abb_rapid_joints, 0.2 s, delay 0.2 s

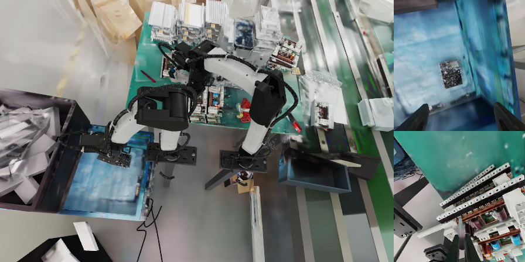R joints 51 104 88 -76 0 -10, 207 98 129, -2 -3 -100, 87 -49 0, 7. L joints 99 88 30 -20 15 21, 7 400 -22, 23 24 -94, 95 -26 16, 79. Camera -263 169 875, 40 -12 -91, 6 -99 16
T_ROB_R: MoveAbsJ [50.8,103.8,88.4,-76.4,0.1,-10.1], vmax, fine, tool0;
T_ROB_R: g_MoveTo 6.9;
T_ROB_L: MoveAbsJ [98.6,87.8,29.6,-19.6,15.4,21.1], vmax, fine, tool0;
T_ROB_L: g_MoveTo 79.5;

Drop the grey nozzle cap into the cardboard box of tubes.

T_ROB_R: MoveAbsJ [40.5,91.9,75.9,-74.8,0.0,-4.5], vmax, fine, tool0;
T_ROB_R: g_MoveTo 2.6;
T_ROB_L: g_MoveTo 80.3;
